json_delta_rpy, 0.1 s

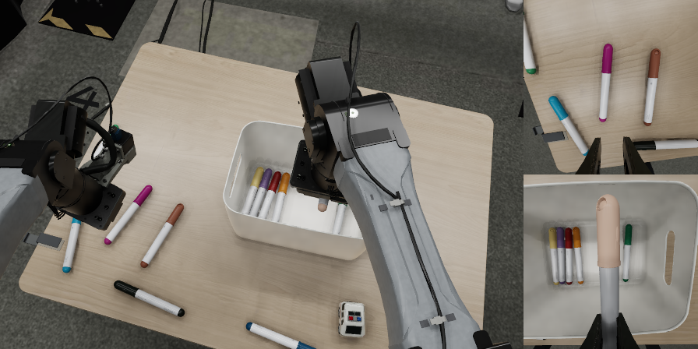R 373 -50 195, 23 1 -97, 2 -100 0, 13. L 277 286 115, 21 -3 -98, -18 -98 -1, 22. Camera 61 -35 807, 44 12 -89, 27 -96 0

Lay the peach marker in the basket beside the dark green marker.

{"right": {"position": {"x": 0.5, "y": -0.1, "z": -0.3}, "grip": 0.00}, "left": {"position": {"x": 0.5, "y": 3.3, "z": -11.6}, "rotation": {"roll": -0.1, "pitch": 0.0, "yaw": -0.2}, "grip": 0.23}}
